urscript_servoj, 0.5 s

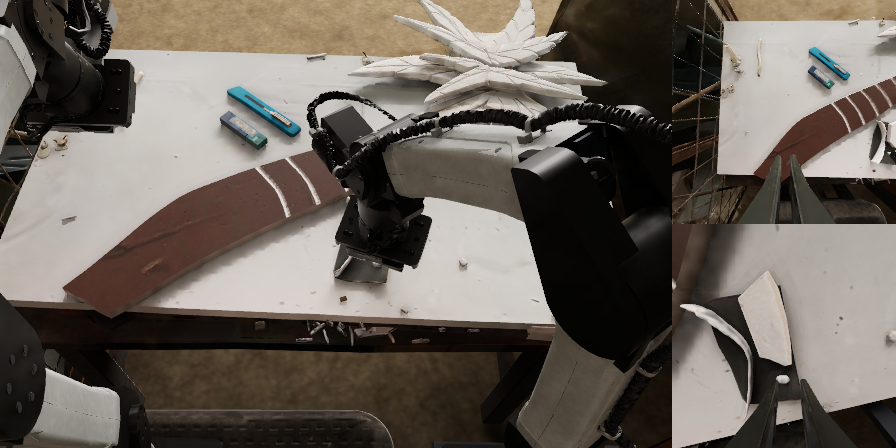R joints 35 101 60 -45 8 54, 266 -61 26, 14 -8 -99, -33 -94 3, 23. L joints 8 81 78 -60 4 7, 334 256 206, 46 0 -89, 0 -100 0, 9. Camera -117 4 692, 54 0 -84, 2 -100 2
servoj([0.6136, 1.7561, 1.0434, -0.7916, 0.1419, 0.9432]) # right
rq_move(193) # right
servoj([0.1312, 1.4107, 1.3622, -1.0452, 0.0625, 0.1197]) # left
rq_move(230) # left

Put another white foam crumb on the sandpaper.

servoj([0.4062, 1.5765, 0.9574, -0.8006, 0.0543, 0.3238]) # right
rq_move(196) # right
rq_move(232) # left
